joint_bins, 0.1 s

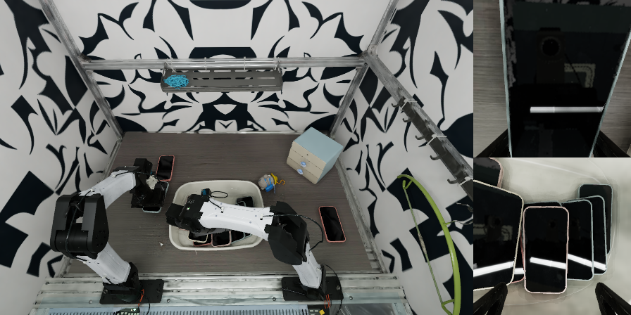R joints 71 117 100 -79 25 65, 190 20 114, 36 -22 -91, 7 -96 26, 90. L joints -3 97 62 -51 0 -3, 304 293 39, 6 0 -100, 2 -100 0, 77. Camera -128 -42 885, 63 -1 -78, -2 -100 0

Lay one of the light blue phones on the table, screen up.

128 129 127 130 128 128 255 128 128 128 128 128 128 169
